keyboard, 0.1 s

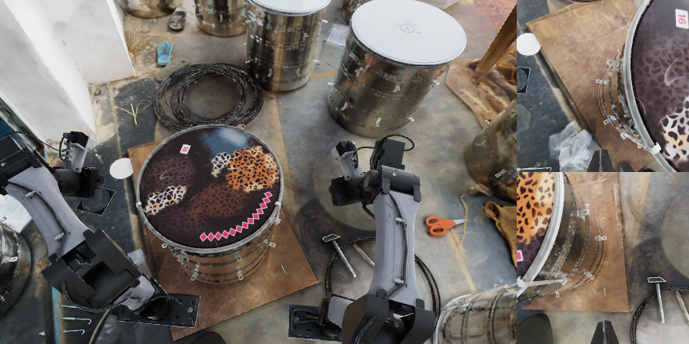R 211 687 382, -33 83 45, 93 20 31, 0. L -386 675 393, 22 81 53, 97 -16 -16, 0. Camera 1221, 2 85 53, 100 -3 0

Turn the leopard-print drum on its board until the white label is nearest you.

R> a10 f14 w4 i2 q4 j2 L> a8 f16 w1 i2 e2 l2
